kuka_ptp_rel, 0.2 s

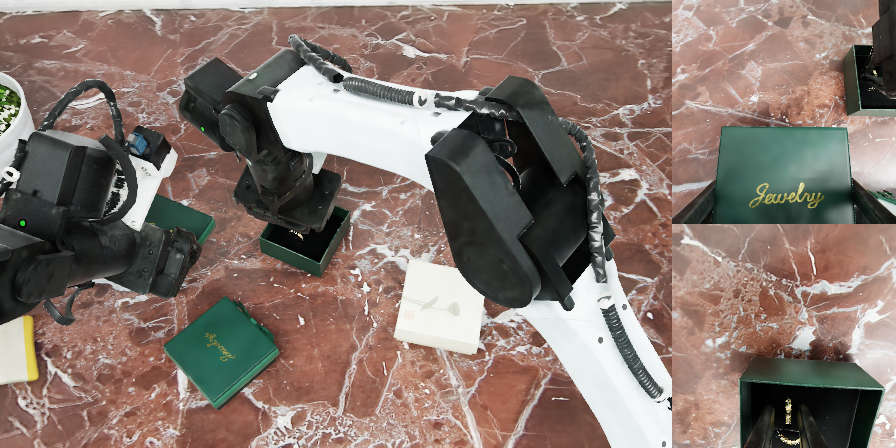R joints 48 138 114 -62 12 71, 348 28 30, 18 -8 -98, -40 -92 0, 19. L joints -22 74 31 -8 1 2, 294 175 78, 57 -27 -77, -43 -90 0, 84. Camera -119 -12 727, 55 0 -83, -1 -100 0

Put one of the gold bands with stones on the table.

R: PTP_REL {A1 -0.04, A2 0.05, A3 0.14, A4 -0.11, A5 -0.14, A6 -0.12}
R: GRIP(14.1)
L: GRIP(82.3)
